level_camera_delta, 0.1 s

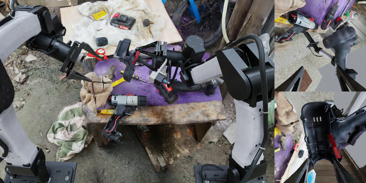R 10 518 511, -99 -6 10, 5 -99 -13, 54. L -138 483 414, 85 49 -19, 49 -59 65, 73. Camera 703, 0 83 56, 100 0 0

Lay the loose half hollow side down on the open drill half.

R492503493505495501489 L537453517485488478501
